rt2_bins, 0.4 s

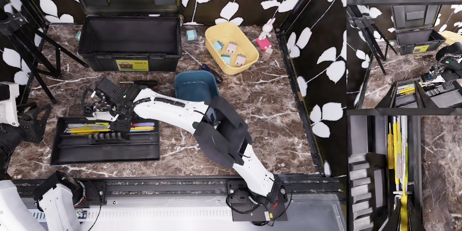R 236 186 39, 1 43 -90, 100 0 1, 13. L 206 332 242, 87 -15 -47, -17 -99 -1, 35. Camera 0 0 700, 38 -3 -93, -1 -100 3

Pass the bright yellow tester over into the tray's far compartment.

0 128 127 128 129 128 129 179 128 128 128 128 128 128 158
